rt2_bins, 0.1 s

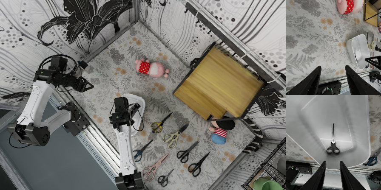R 208 72 104, -9 6 -99, 8 -100 -6, 37. L 198 354 163, 45 -32 -83, 14 -90 42, 58. Camera 272 -18 997, 13 14 -98, 74 -68 0

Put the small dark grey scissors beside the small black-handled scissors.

0 127 129 118 129 124 128 152 128 128 128 128 128 128 86
